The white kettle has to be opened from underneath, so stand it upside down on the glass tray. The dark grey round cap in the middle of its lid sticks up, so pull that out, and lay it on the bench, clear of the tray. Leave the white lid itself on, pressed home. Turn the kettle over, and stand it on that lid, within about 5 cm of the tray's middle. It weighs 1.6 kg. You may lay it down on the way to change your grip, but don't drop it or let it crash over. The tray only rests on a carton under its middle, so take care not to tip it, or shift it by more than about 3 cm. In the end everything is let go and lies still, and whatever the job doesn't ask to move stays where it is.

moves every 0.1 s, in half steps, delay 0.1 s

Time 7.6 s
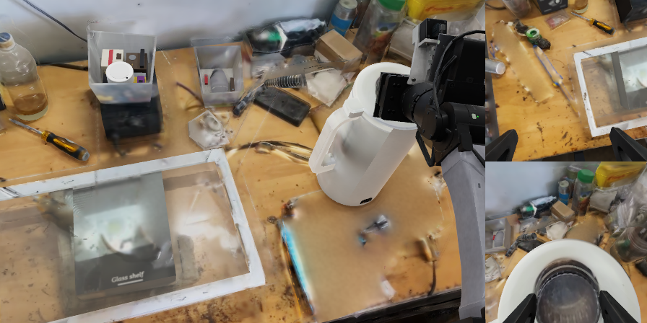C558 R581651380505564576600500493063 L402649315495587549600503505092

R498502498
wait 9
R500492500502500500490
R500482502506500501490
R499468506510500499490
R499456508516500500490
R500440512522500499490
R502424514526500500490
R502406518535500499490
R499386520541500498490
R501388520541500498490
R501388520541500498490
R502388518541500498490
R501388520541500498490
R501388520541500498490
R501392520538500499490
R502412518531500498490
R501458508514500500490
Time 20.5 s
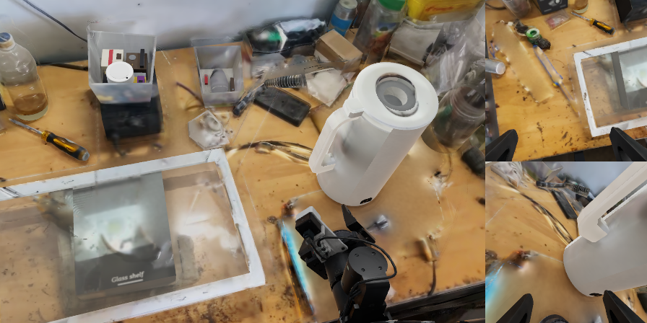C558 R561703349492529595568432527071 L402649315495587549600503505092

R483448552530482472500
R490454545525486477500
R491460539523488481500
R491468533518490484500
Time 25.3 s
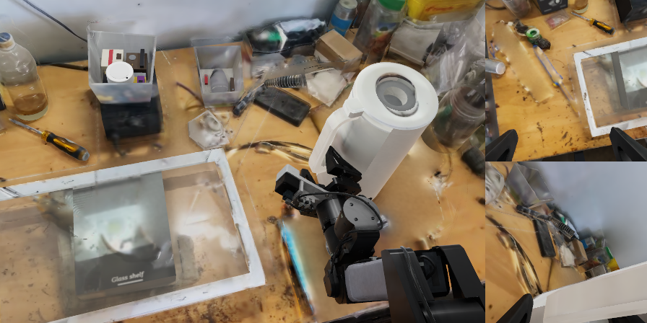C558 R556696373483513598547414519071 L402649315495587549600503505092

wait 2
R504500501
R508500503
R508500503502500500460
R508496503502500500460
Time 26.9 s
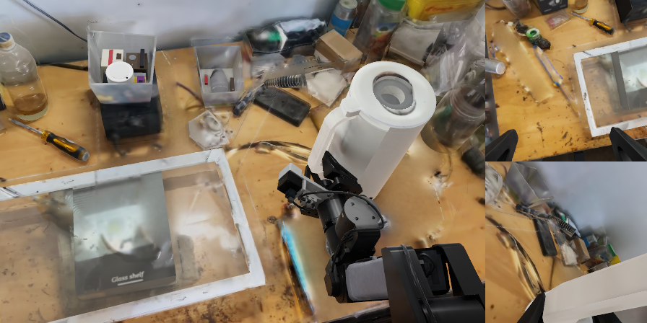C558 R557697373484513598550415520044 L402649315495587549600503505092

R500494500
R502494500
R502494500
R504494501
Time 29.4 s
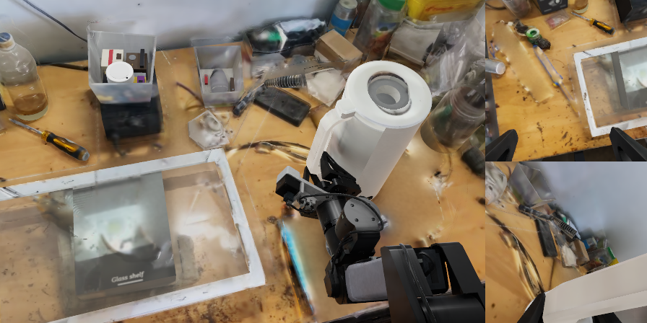C558 R556697373482513598547414520044 L402649315495587549600503505092

R501350504548502505490
R501352504548502505490
R502352502548502505490
R503352505548502505490
R503352505548502505490
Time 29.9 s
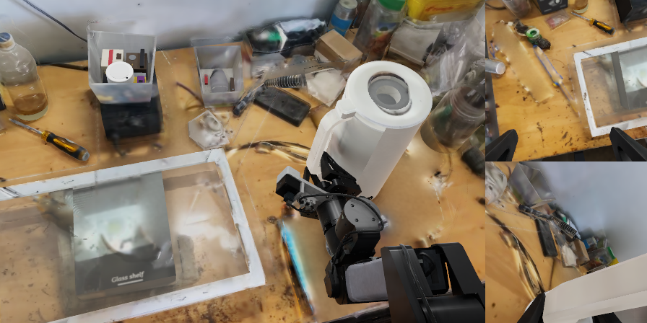C558 R556697373482513598547414520044 L402649315495587549600503505092

R503352505548502505490
R503352505548502505490
R503354505548502505490
R501338504550500505490
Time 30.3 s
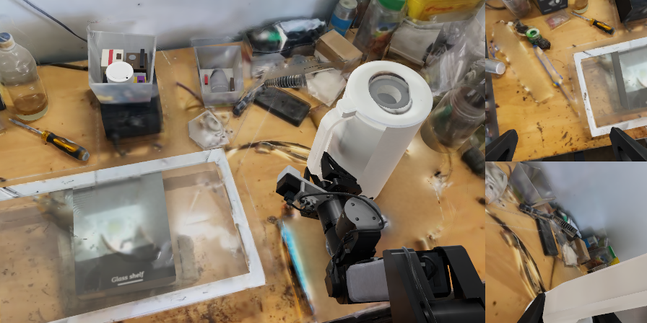C558 R557697372483515597547415522044 L402649315495587549600503505092

R501340506552500505490
R501344508552500503490
R499346510556500504490
R499346510558500504490
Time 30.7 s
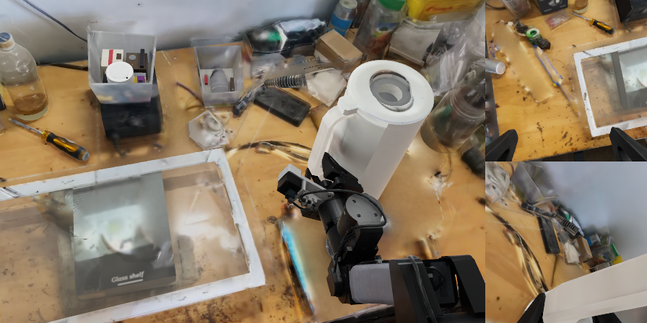C558 R557696372483518597548416524044 L402649315495587549600503505092

R498346512558500504490
R500346512558500504490
R500348512558500504490
R500350512558500504490
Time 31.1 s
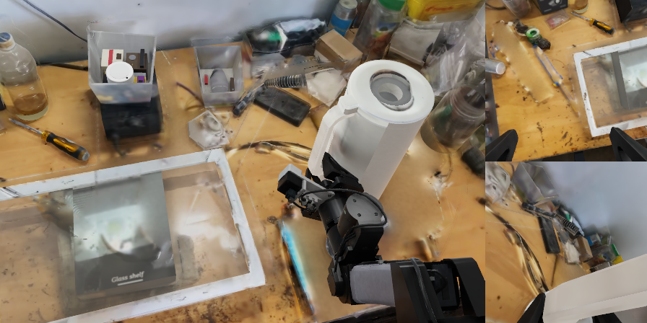C558 R557696371483519597548416525044 L402649315495587549600503505092

R498338512558500504490
R498348512556500504490
R501344510552500503490
R501342508550500503490
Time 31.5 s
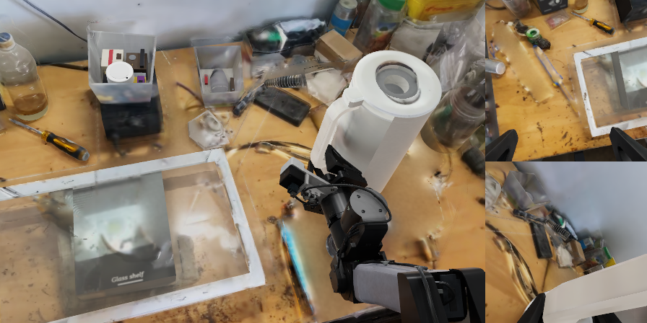C558 R557688372483513598548415520044 L402649315495587549600503505092

R501342506546500502490
R499340506546500502490
R499340508544500502490
R499340508544500502490
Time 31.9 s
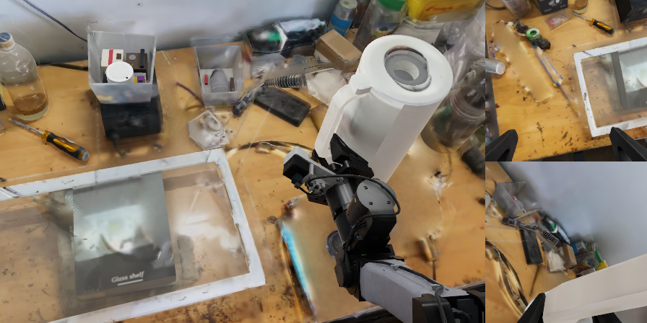C558 R557678372483512598548415519044 L402649315495587549600503505092

R499342508542500504490
R493340507539500509490
R487336506538500515490
R487354506538500515490
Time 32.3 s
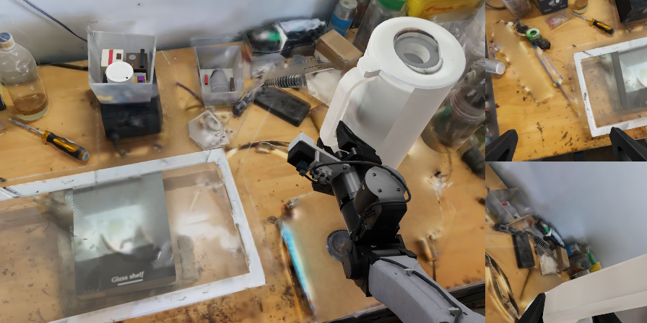C558 R557669372484513598550415520044 L402649315495587549600503505092

R475356505535500525490
R465358503530500532490
R453360504524500546490
R445362501521500553490
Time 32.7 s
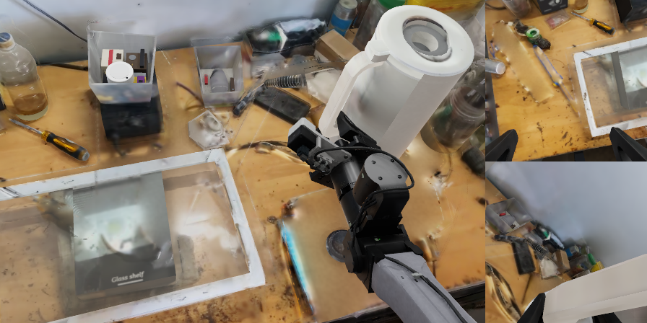C558 R553663372484515598556420522044 L402649315495587549600503505092

R441364500520502559490
R442370498518506563490
R444376498515508565490
R448380499513510564490
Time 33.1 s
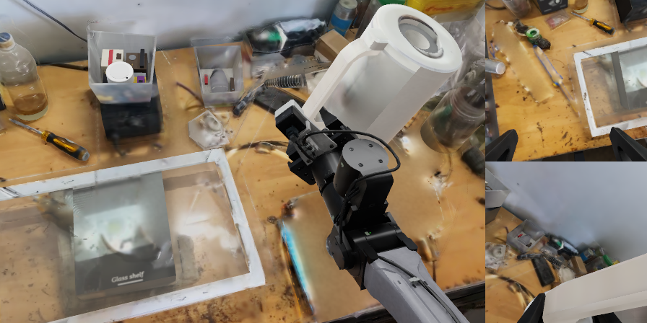C558 R541656369480520596574439528044 L402649315495587549600503505092

R451384501513512566490
R455386502511514566490
R457388504511516568490
R459390504511516568490
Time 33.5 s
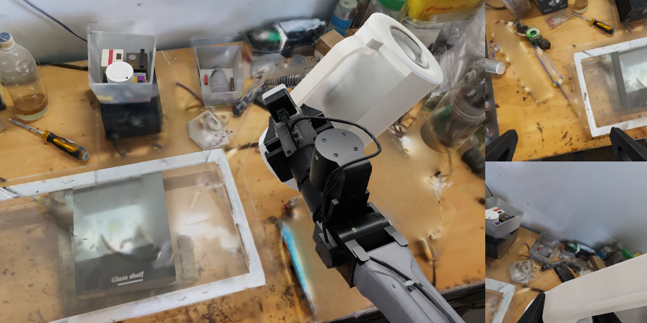C558 R532650366478524595587461530044 L402649315495587549600503505092

R461396507511516570490
R461404507509516570490
R462412509506516572490
R462420509504516571490
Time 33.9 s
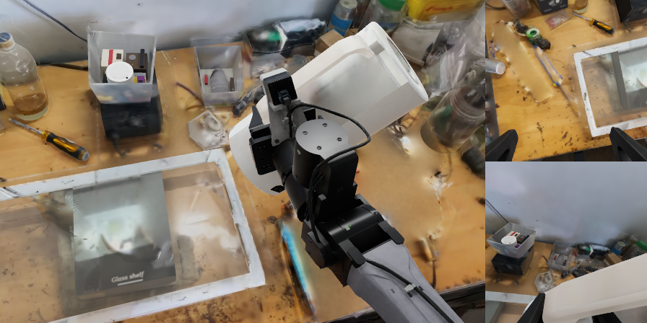C558 R525642363477524594595485527044 L402649315495587549600503505092

R462426511504516573490
R460432513504516573490
R460436515504514575490
R458440514502514577490
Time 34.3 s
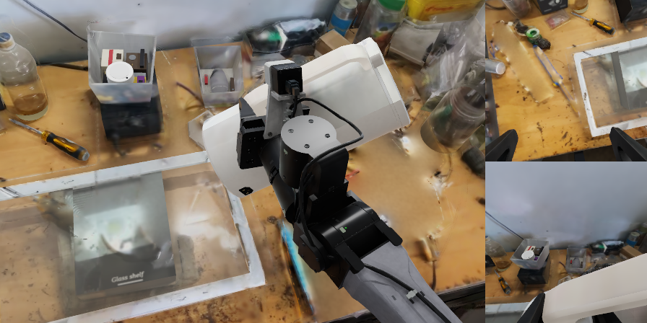C558 R520636360476522594597509523044 L402649315495587549600503505092

R457442516501514579490
R457446516501514581490
R457450518503514583490
R457454518502514585490
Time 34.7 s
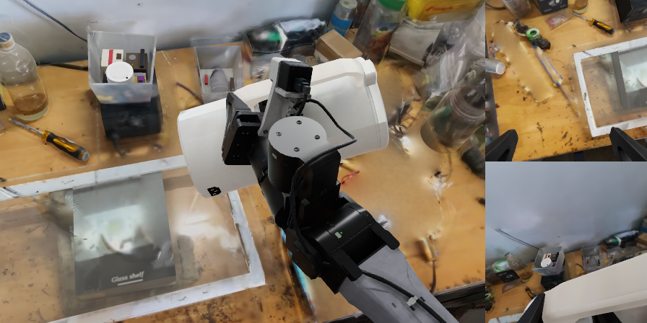C558 R515632357474520594593532518044 L402649315495587549600503505092

R455454516502514587490
R455450516504512589490
R454448514505512594490
R454446514507512598490
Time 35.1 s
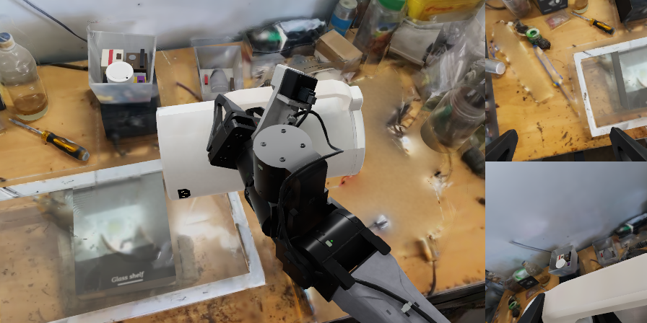C558 R511632354474520594585552512044 L402649315495587549600503505092

R454446512510512602490
R454446512512512607490
R454450510511512611490
R457462506511512613490
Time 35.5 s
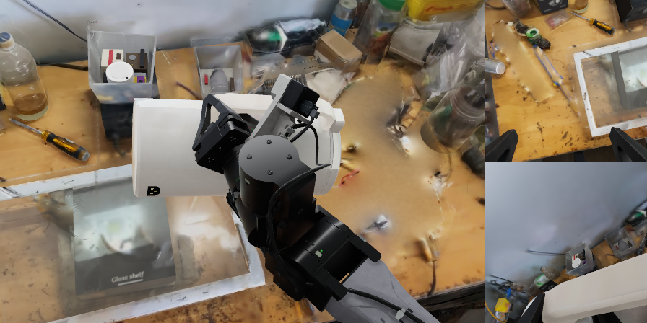C558 R507628351474514595570571509044 L402649315495587549600503505092

R455476504509510612490
R456486500507508614490
R456488498506506616490
R456484496506506620490
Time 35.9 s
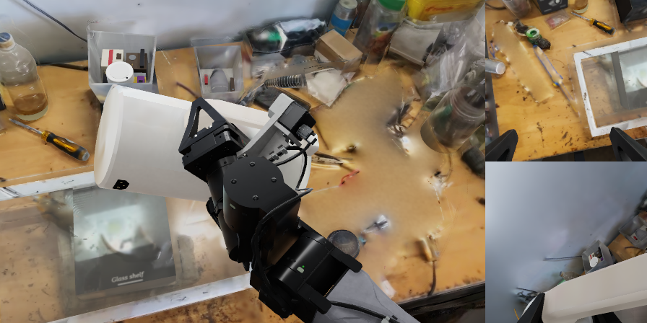C558 R503630348475508597552585506044 L402649315495587549600503505092

R454482494507506624490
R453484491509506628490
R451492491508504630490
R449500491508502632490
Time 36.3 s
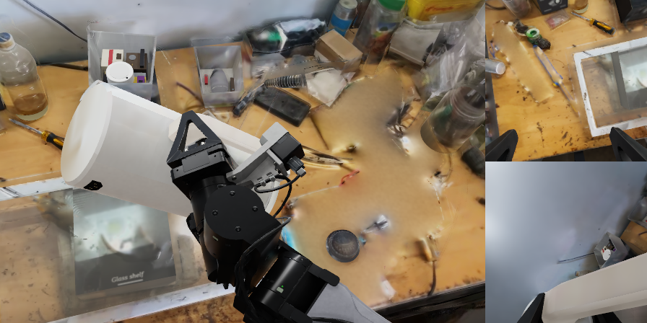C558 R499631343478502598531595505044 L402649315495587549600503505092

R455508490508502632490
R459510488508500634490
R469518488508500636490
R477520489509498639490
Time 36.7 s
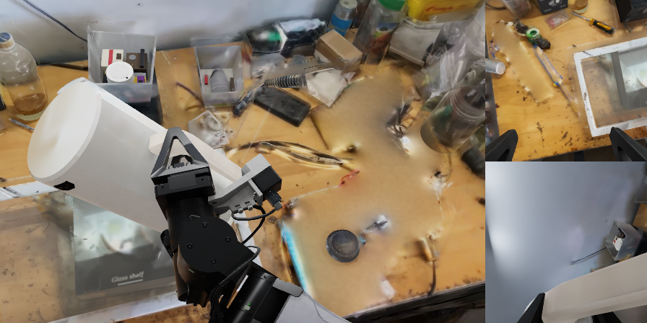C558 R494637340483497599508600505044 L402649315495587549600503505092

R485530490511498637490
R491534493512496633490
R495530493513492627490
R495526493514488619490
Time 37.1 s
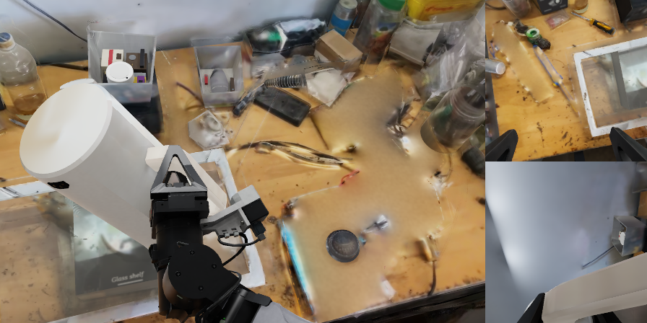C558 R494645339492492599487599507044 L402649315495587549600503505092

R493518493515486613490
R489512490516482607490
R485510490516480603490
R483512490515478599490
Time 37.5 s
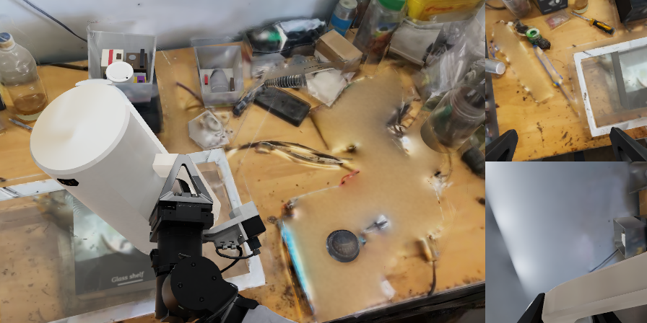C558 R496648339498489599475596510044 L402649315495587549600503505092

R479512491515476593490
R477518491514474591490
R477524491514474587490
R475526493513472585490
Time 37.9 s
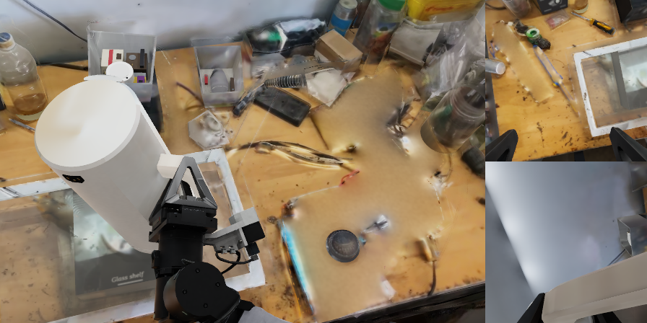C558 R497648339501487599468594512044 L402649315495587549600503505092

R473522492513472583490
R471518492513470579490
R471514492513470579490
R469512492513470579490
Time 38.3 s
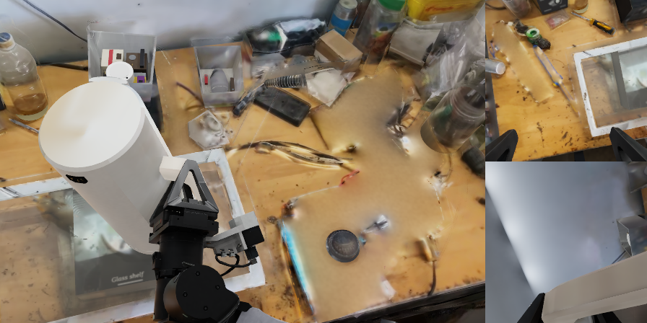C558 R498650339502487599467593513044 L402649315495587549600503505092

R469512492514470577490
R469512492514470577490
R471508492514470575490
R475494493514472573490
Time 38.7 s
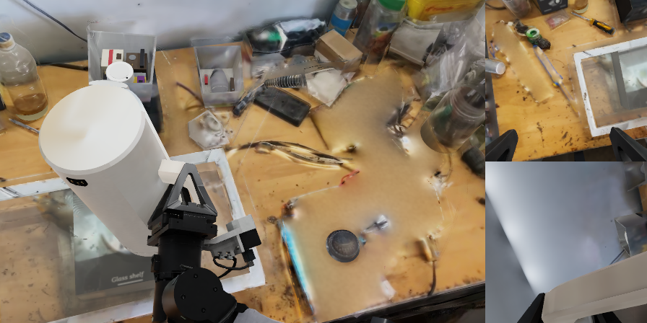C558 R496655339501489599465593511044 L402649315495587549600503505092

R483470492516474575490
R491458491516478573490
R499456490517484571490
R509452491515490569490
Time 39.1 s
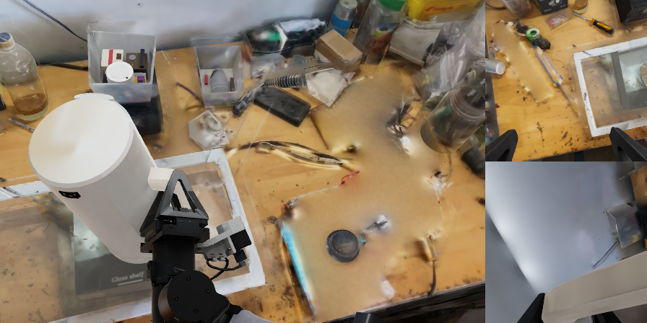C558 R492658338493488599461592508044 L402649315495587549600503505092

R517450492513494566490
R523448495513498564490
R525444495514500560490
R525442495514500558490
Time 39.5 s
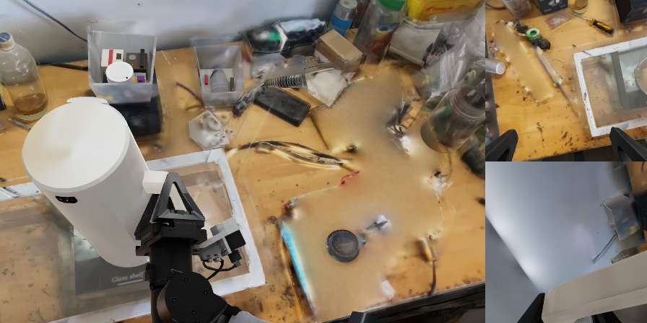C558 R491659338490489599456590506044 L402649315495587549600503505092

R527440496515502555490
R527440494515502551490
R525440493516502545490
R525442493517504541490
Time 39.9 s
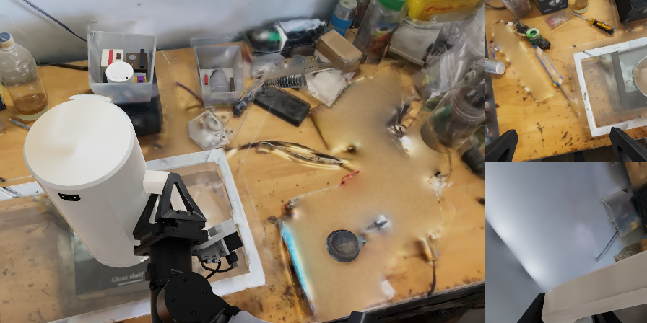C558 R491659338490489599449586505044 L402649315495587549600503505092

R525442493515504536490
R523442493515504534490
R523440493517502535490
R519440493518502533490
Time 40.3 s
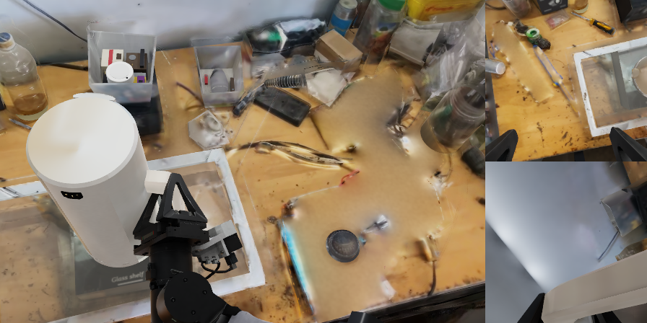C558 R491659338492489599448585505044 L402649315495587549600503505092

R519440491518502533490
R517438490518500533490
R519448493518500533490
R519458493518500533490
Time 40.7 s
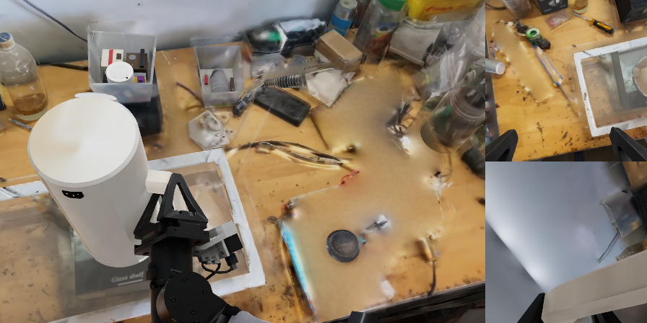C558 R491659338492489599448585505044 L402649315495587549600503505092

R517466490518500533490
R517474490518500533490
R517482490518500533490
R517490490518500533490
R513502494513500524490
R509506495512500518490
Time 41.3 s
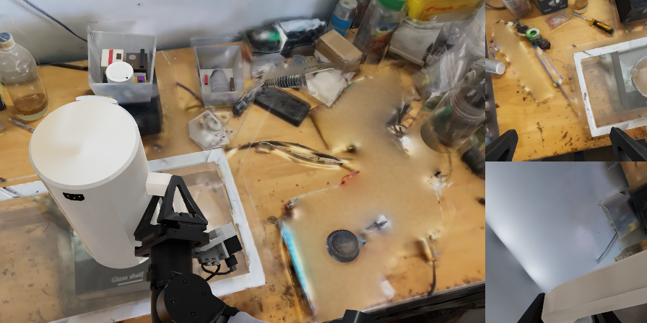C558 R491662338492490599448585505044 L402649315495587549600503505092

R509504495510500516490
R507512495509500509490
R505518497505500505490
R503524496504500501490
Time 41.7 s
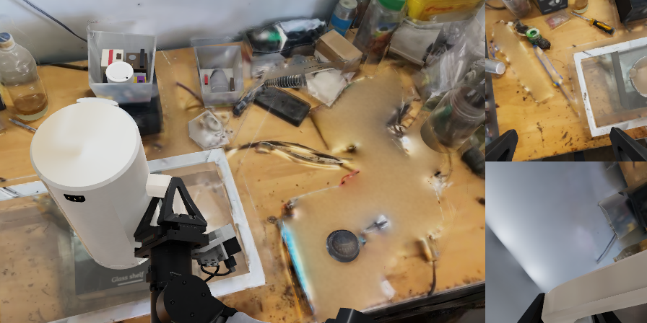C558 R491662338492489599447585505044 L402649315495587549600503505092

R502530498502500498490
R502532498503500496490
R500538498501500492490
R498542498499498490490
R498546498498498488490
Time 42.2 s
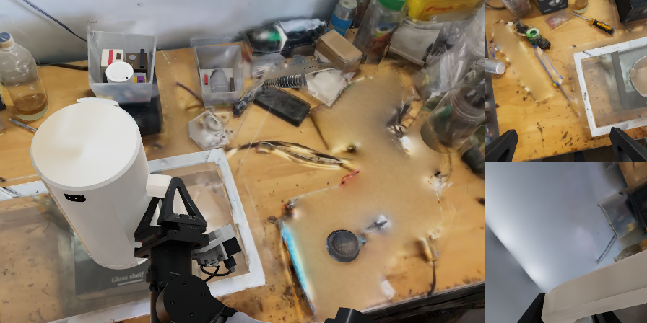C558 R491663339492490599447585505044 L402649315495587549600503505092

R498546500498498486490
R498546498498498486490
R498544498498498486490
R498544498498498486490
R498544498498498484490
R498544498498498484490
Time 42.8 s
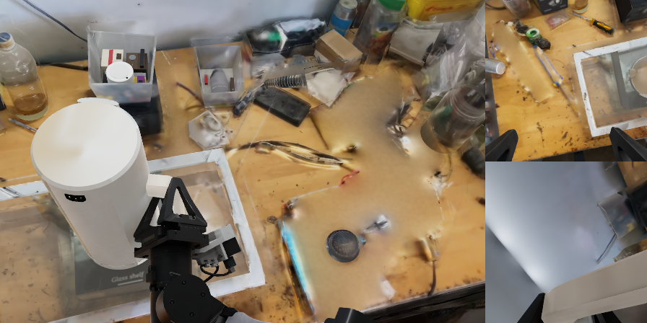C558 R491663339492490599446584505044 L402649315495587549600503505092

R496544497498498484490
R496540499498498484490
R494536501498500482490
R494534501497500479490
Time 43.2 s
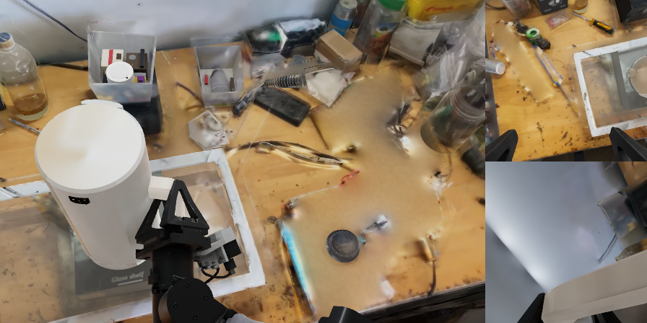C558 R492664338493488599444582506044 L402649315495587549600503505092

R492530501497500479490
R494528501495500477490
R494526501495500477490
R496526501495500479490
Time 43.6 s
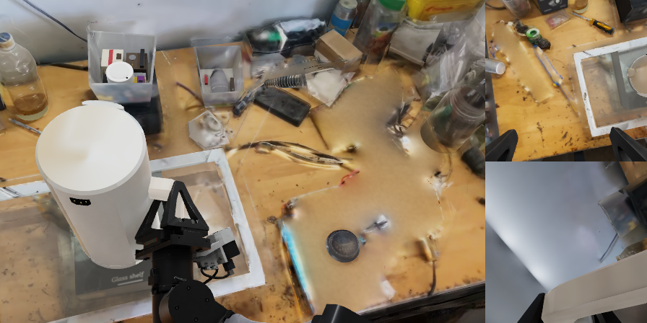C558 R492664338493487599443582506044 L402649315495587549600503505092

R496526501495500479490
R496526501495500479514
R496526501495500479512
R496526501495500481511
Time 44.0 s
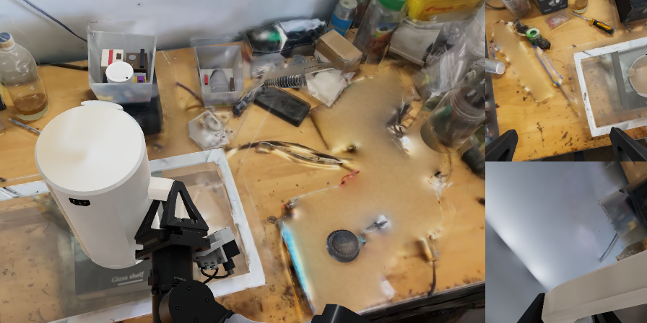C558 R491664338492486599446584507055 L402649315495587549600503505092

R498530502492500487500
R500530502491502491500
R500530502491502491500
R500518502491502493500
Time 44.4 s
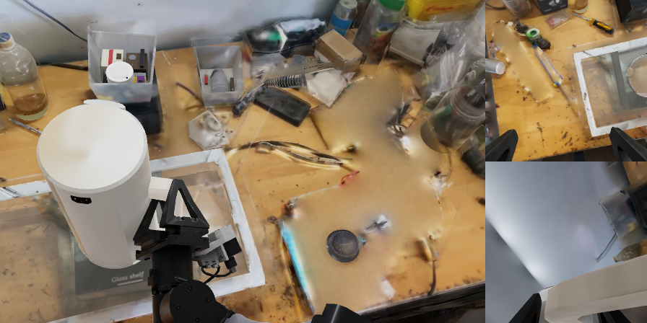C558 R491665338491487599449586507055 L402649315495587549600503505092

R502502502493502495500
R503496494
R504494486
R508496469
